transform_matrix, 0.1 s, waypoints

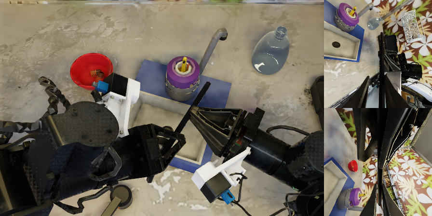R 239 -59 242, 50 86 9, 10 -17 98, 10. L 188 -16 245, 43 -75 -50, -15 -60 78, 31. Camera 4 0 696, 48 0 -88, 0 -100 0
right matrix: -0.860 0.100 0.501 0.239 0.482 -0.167 0.860 -0.059 0.169 0.981 0.095 0.242; gripper: 0.010
left matrix: 0.892 -0.147 0.428 0.188 0.262 -0.602 -0.754 -0.016 0.368 0.785 -0.499 0.245; gripper: 0.031

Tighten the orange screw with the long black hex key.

right matrix: -0.857 0.105 0.505 0.239 0.486 -0.160 0.859 -0.059 0.171 0.981 0.086 0.242; gripper: 0.000
left matrix: 0.882 -0.166 0.441 0.192 0.273 -0.581 -0.766 -0.024 0.384 0.797 -0.467 0.253; gripper: 0.030
